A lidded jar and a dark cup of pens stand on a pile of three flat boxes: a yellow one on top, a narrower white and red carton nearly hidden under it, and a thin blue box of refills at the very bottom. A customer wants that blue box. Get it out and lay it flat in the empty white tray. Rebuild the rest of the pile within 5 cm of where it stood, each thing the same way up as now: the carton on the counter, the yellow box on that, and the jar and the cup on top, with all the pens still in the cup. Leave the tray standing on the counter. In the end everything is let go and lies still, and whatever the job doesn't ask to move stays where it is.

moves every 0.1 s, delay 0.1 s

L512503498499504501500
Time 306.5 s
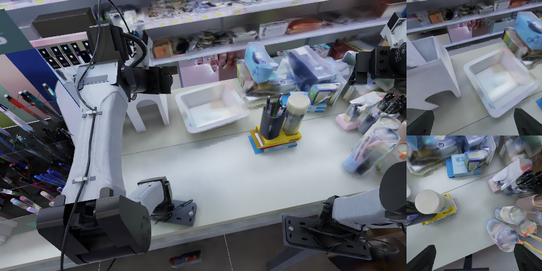C551 R595585351510587548597501478092 L460590378518555581598497481092

L523506497498507502500
L534509495496511503500
L538511494496511504500
L536511494495511504500
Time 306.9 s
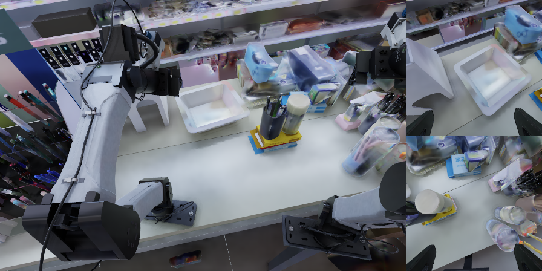C551 R595585351510587548597501478092 L469592377525558578595499470092

L535512495495510504500
L535512495495510504500
L538511495495510504500
L538511495496510504500
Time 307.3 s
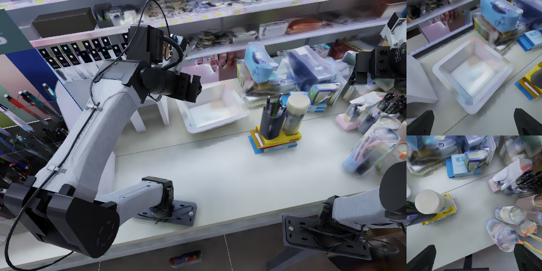C551 R595585351510587548597501478092 L485597374536564568588501452092

L538510496496510504500
L538507496497510504500
L539505497497511503500
L540501498498511502500
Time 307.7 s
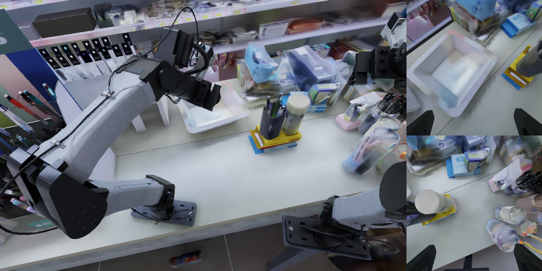C551 R595585351510587548597501478092 L497603371541571558581502441092

L542496499499512501500
L544494499500512501500
L545494499500512501500
L545495499500512501500
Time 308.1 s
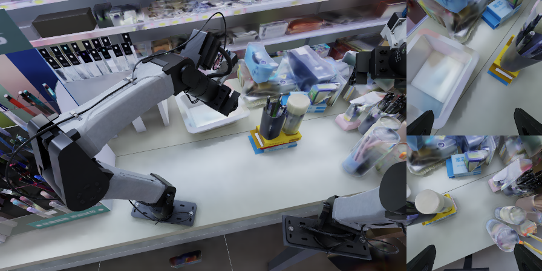C551 R595585351510587548597501478092 L513608368545577545569502428092

L545496499500513500500
L545496499500513500500
L543495499500513500500
L535492500501511499500
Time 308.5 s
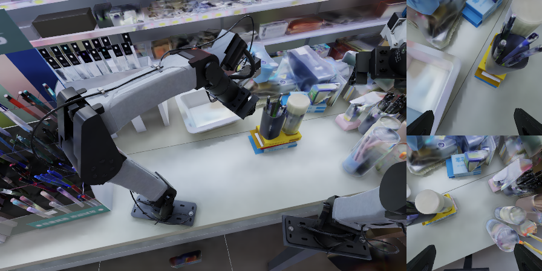C551 R595585351510587548597501478092 L525612367547581536560502420092

L530491499501510498500
L527491498501510498500
L526491498500509498500
L524492498500509498500
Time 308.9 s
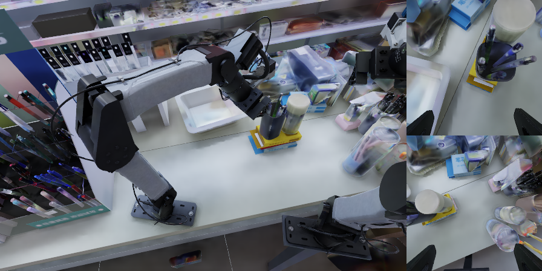C551 R595585351510587548597501478092 L532613366548582532554501416092

L521492498500508498500
L518492497500507499500
L517491497501506499500
L516491497501506498500
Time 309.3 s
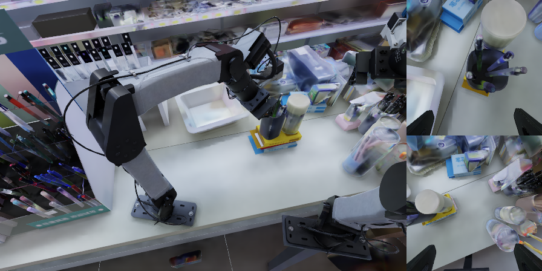C551 R595585351510587548597501478092 L536614366549583529550500413092

L516492498501506498500
L514492499500506498500
L512491499500505498500
L510491498501504498500
